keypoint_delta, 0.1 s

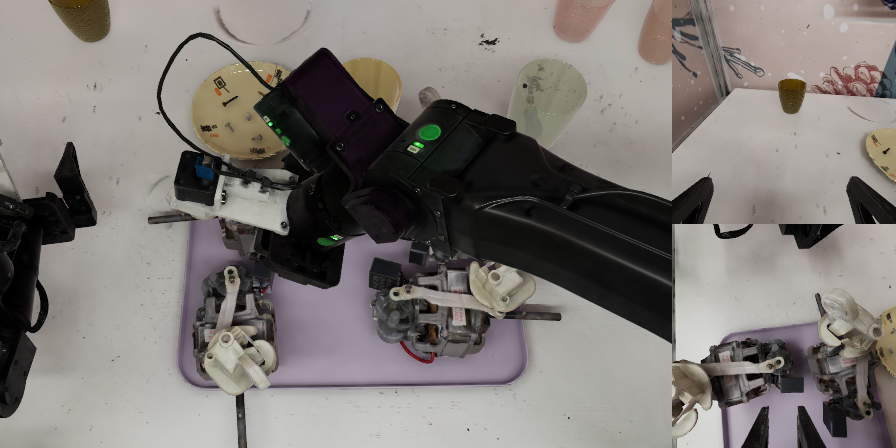R -64 560 255, -56 82 11, 13 -4 99, 18. L -322 600 368, -14 16 98, 99 0 14, 91. Camera 728, 0 90 44, 100 0 0

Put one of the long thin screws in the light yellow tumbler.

R484503500502499488495501480
